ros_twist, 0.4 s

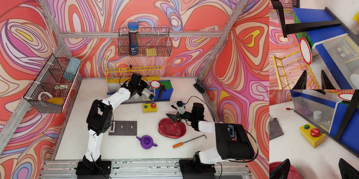R 329 -190 113, 55 76 -33, 81 -59 -1, 82. L 487 -39 180, 52 -64 -56, -34 45 -83, 27. Camera -118 65 891, 64 -1 -77, -1 -100 0

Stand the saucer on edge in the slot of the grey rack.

right_twist: {linear: {x: 0.000, y: 0.000, z: 0.000}, angular: {x: 0.00, y: 0.00, z: 0.00}}
right_gripper: {position: 0.082}
left_twist: {linear: {x: 0.000, y: 0.000, z: -0.002}, angular: {x: 0.01, y: 0.00, z: 0.00}}
left_gripper: {position: 0.026}
